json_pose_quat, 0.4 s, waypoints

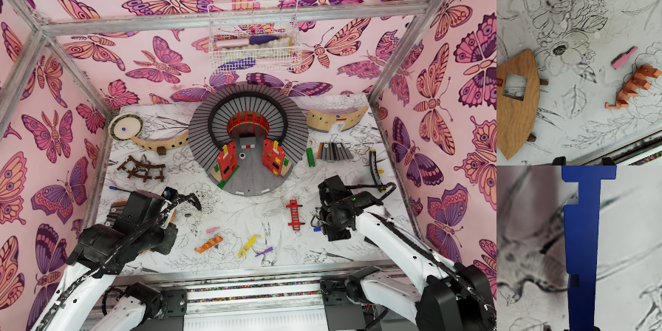R 181 -248 62, 2 -1 -100, -100 -6 -1, 12. L 179 219 192, 31 -14 -94, -42 -91 -1, 20. Camera 25 7 869, 44 -2 -90, -6 -100 -1
{"right": {"position": [0.181, -0.248, 0.062], "rotation": [0.002, -0.729, 0.684, -0.009], "gripper": 0.012}, "left": {"position": [0.179, 0.219, 0.192], "rotation": [0.032, 0.961, -0.215, 0.169], "gripper": 0.020}}

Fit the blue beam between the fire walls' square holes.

{"right": {"position": [0.259, -0.139, 0.092], "rotation": [0.144, -0.770, 0.586, -0.209], "gripper": 0.000}}
